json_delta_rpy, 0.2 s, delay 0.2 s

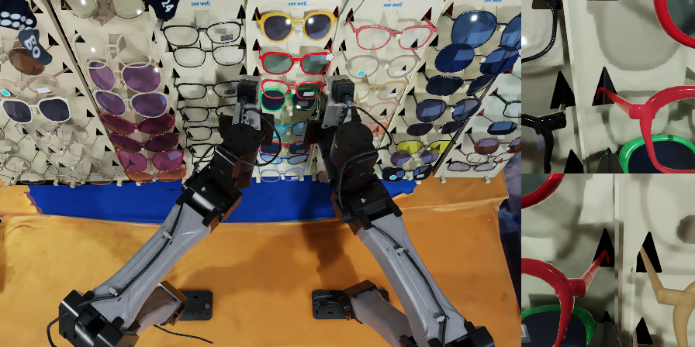R 406 -116 339, 98 11 -19, 11 -99 -3, 0. L 403 18 344, 97 -19 -17, -19 -98 2, 0. Camera 48 18 903, 33 -2 -94, -1 -100 2

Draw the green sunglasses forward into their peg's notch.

{"right": {"position": {"x": -3.8, "y": 0.0, "z": 2.8}, "rotation": {"roll": 0.1, "pitch": -1.7, "yaw": 1.3}}, "left": {"position": {"x": -4.8, "y": -1.1, "z": 7.0}, "rotation": {"roll": -0.2, "pitch": -2.0, "yaw": -0.3}}}
